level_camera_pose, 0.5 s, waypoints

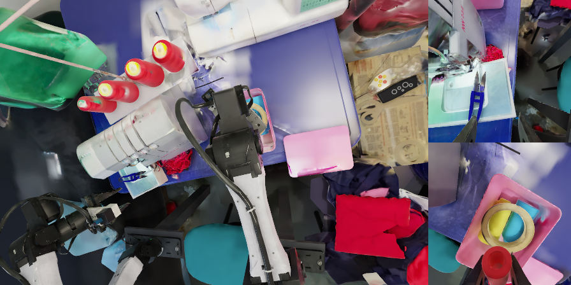R -95 670 -27, -15 98 12, 74 3 67, 26. L -435 661 -238, 54 78 31, 35 13 -93, 44. Camera 839, -23 97 -10, 97 24 0
R476667243485598512574503567026 L391665191554578531535513407044

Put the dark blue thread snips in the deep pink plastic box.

R478670247494599511574497567022 L391665190554578532534514407044
